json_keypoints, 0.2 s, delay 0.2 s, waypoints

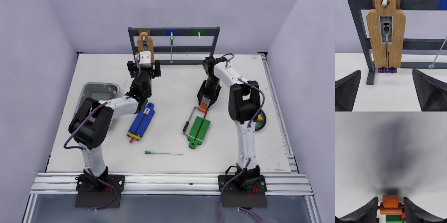R 385 -171 19, -10 5 -99, -42 -91 0, 43. L 502 118 197, 100 6 1, 6 -100 1, 83. Camera -148 8 966, 46 1 -89, 0 -100 -1
{"right": {"points": [397.5, -176.7, 138.6, 398.5, -142.6, 19.3, 372.3, -199.5, 19.3]}, "left": {"points": [382.2, 111.5, 195.9, 504.9, 66.6, 197.2, 499.2, 169.7, 196.0]}}

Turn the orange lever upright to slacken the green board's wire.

{"right": {"points": [397.0, -177.1, 139.0, 388.9, -162.7, 19.8, 380.7, -181.0, 19.8]}, "left": {"points": [382.2, 112.1, 197.1, 504.2, 71.8, 197.4, 499.9, 163.6, 196.6]}}
